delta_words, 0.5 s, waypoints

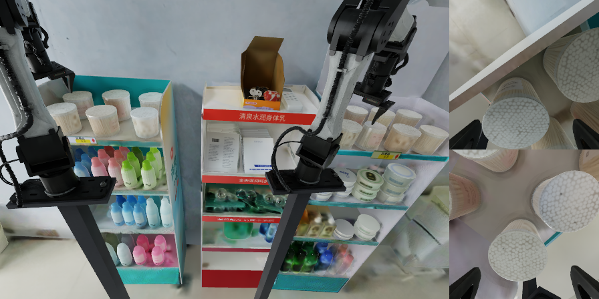R 460 285 649, 9 99 12, 66 3 -75, 94. L -543 296 688, -5 99 15, 53 -10 84, 94. Camera 408, 4 57 82, 100 -6 0

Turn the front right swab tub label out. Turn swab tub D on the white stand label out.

R right 9 down 8 near 6 tipaway 2 cw 28 tipleft 3 L left 5 down 5 near 6 tipnear 2 ccw 1 tipleft 1
